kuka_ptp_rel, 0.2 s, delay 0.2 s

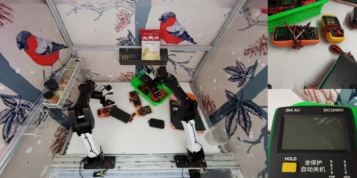R joints 19 140 142 -48 -19 -23, 580 -63 180, 50 51 -69, 73 -68 3, 84. L joints 12 113 97 -72 57 87, 402 244 187, 18 -81 -56, -97 -23 2, 89. Camera -91 91 887, 64 -2 -77, -1 -100 1

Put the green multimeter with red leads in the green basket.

R: PTP_REL {A1 0.10, A2 -0.06, A3 -0.24, A4 0.13, A5 0.11, A6 0.14}
R: GRIP(42.7)
L: GRIP(89.4)
